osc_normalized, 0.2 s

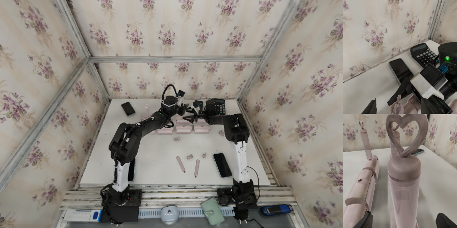R 505 -61 96, 14 98 -12, 99 -15 -5, 73. L 493 -43 223, 74 -60 -30, -63 -78 1, 50. Camera -133 56 875, 63 -2 -77, -2 -100 1

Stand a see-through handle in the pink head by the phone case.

[-0.003, -0.004, 0.072, 0.006, -0.022, -0.001, -0.58, -0.150, -0.022, 0.002, 0.056, 0.203, 0.023, -0.09]
